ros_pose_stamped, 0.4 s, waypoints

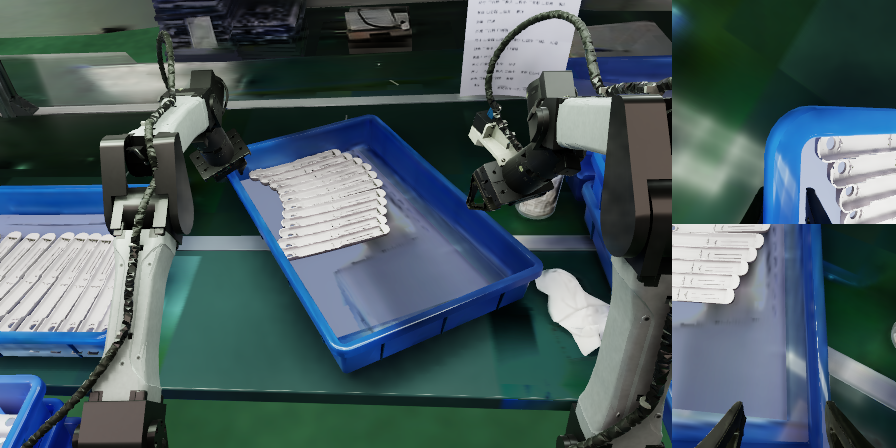R 436 -191 152, 45 35 -82, 49 -86 -10, 56. L 620 274 71, 46 -3 -88, 49 -82 29, 26. Camera -247 -25 701, 75 8 -66, 6 -100 -6
right_pose: {position: {x: 0.4365, y: -0.1914, z: 0.1523}, orientation: {x: -0.926, y: -0.231, z: -0.271, w: 0.123}}
right_gripper: {position: 0.0565}
left_pose: {position: {x: 0.6201, y: 0.2736, z: 0.0710}, orientation: {x: 0.928, y: 0.285, z: 0.224, w: 0.086}}
left_gripper: {position: 0.0262}

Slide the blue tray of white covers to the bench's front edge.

right_pose: {position: {x: 0.4369, y: -0.1912, z: 0.1525}, orientation: {x: -0.926, y: -0.231, z: -0.272, w: 0.123}}
right_gripper: {position: 0.0561}
left_pose: {position: {x: 0.5775, y: 0.2997, z: 0.1220}, orientation: {x: 0.872, y: 0.399, z: 0.274, w: 0.077}}
left_gripper: {position: 0.0000}
